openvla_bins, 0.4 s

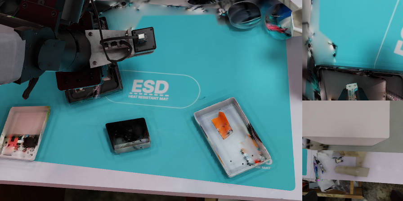R 405 -70 424, 10 -1 99, 99 1 -10, 92. L -83 -72 802, 26 -5 96, 15 99 1, 13. Camera 703, -11 -46 -88

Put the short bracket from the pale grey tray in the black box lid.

128 128 128 128 128 128 255 128 129 129 129 129 128 0
